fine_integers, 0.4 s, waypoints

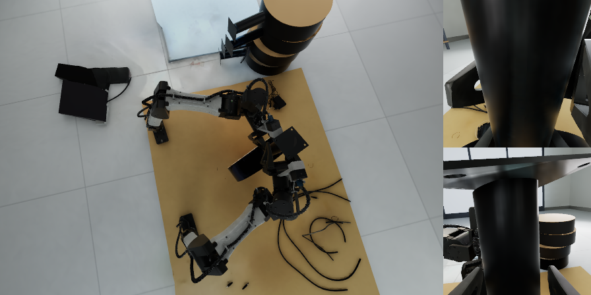R 464 -33 404, 21 95 23, 98 -20 -7, 63. L 462 -44 353, 16 -99 -5, -99 -16 2, 40. Camera 266 -46 894, 5 13 -99, 94 -34 0
46401,-3265,40363,-11960,-8987,-14235,6270,46233,-4398,35265,13693,-11490,12848,3985

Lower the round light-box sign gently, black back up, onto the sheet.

46263,-3153,41845,-11608,-9063,-14760,5584,46192,-4420,34883,13903,-11524,12828,0
